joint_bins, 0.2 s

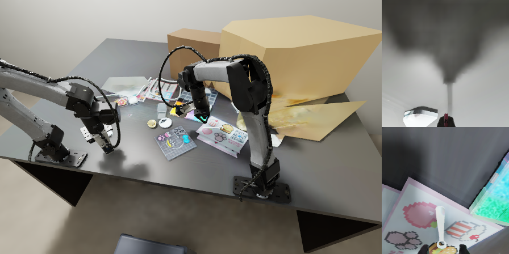R joints 47 119 93 -73 10 -52, 265 -158 58, 3 -22 -97, 99 17 -1, 26. L joints -69 77 42 -61 -10 62, 87 250 42, 12 15 -98, -75 67 1, 2. Camera -326 -203 672, 65 12 -75, 18 -98 0

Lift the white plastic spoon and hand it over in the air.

127 128 117 138 128 127 67 128 131 124 135 128 128 0
